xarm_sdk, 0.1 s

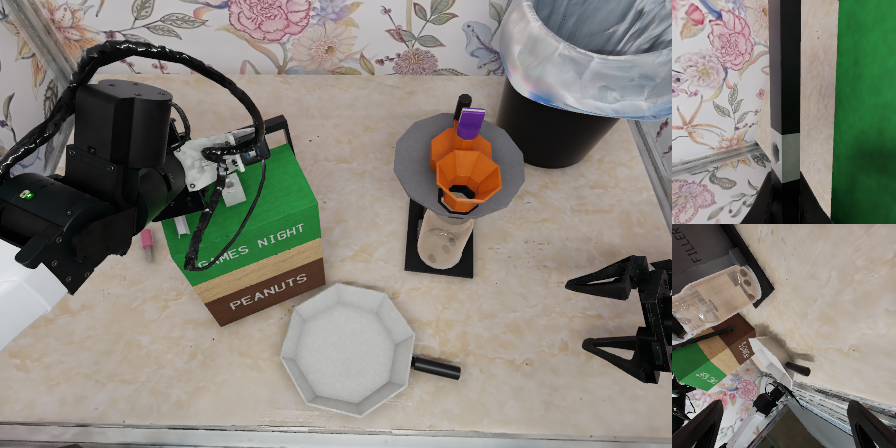R 217 -302 121, 28 73 -62, -61 -37 -70, 92. L 367 200 259, 80 0 -60, -58 -25 -77, 16. Camera 3 -1 710, 51 3 -86, 3 -100 -2
right.set_servo_cartesian([217.2, -302.1, 121.4, -131.5, 20.2, -37.5])
right.set_gripper_position(826)
left.set_servo_cartesian([366.6, 200.1, 259.2, -127.8, -11.5, -80.8])
left.set_gripper_position(139)

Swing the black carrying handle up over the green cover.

right.set_servo_cartesian([217.2, -302.0, 121.4, -131.4, 20.3, -37.5])
right.set_gripper_position(833)
left.set_servo_cartesian([332.3, 186.8, 265.3, -120.4, -10.2, -81.1])
left.set_gripper_position(100)
